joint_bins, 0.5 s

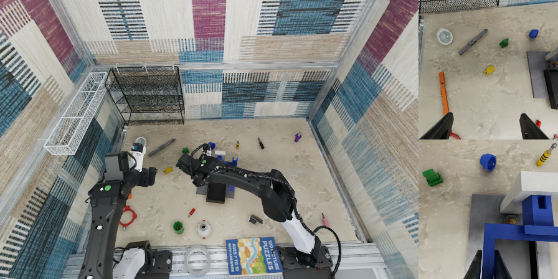R joints 57 128 110 -54 36 61, 350 60 113, 62 -12 -78, -18 -98 0, 13. L joints 5 54 57 -48 12 10, 281 294 238, 69 -14 -71, -18 -98 1, 73. Camera -112 48 915, 62 0 -79, -3 -100 -2

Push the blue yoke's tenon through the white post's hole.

123 132 135 129 126 122 0 128 128 128 128 128 128 203
